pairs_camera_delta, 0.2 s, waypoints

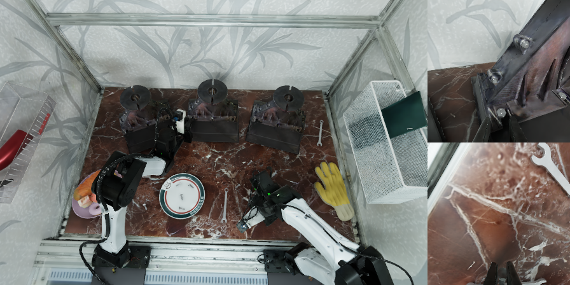R 157 255 845, -17 42 89, -59 -77 25, 10. L -110 -94 978, 35 -73 59, 94 28 -22, 19. Camera 927, -1 -43 -90

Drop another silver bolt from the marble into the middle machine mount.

R: position x=-18 y=-46 z=-7 rotation rx=+4.8 ry=-6.0 rz=+13.0 grip=-10 | L: position x=-9 y=+20 z=-33 rotation rx=-10.6 ry=-1.5 rz=-3.5 grip=-1
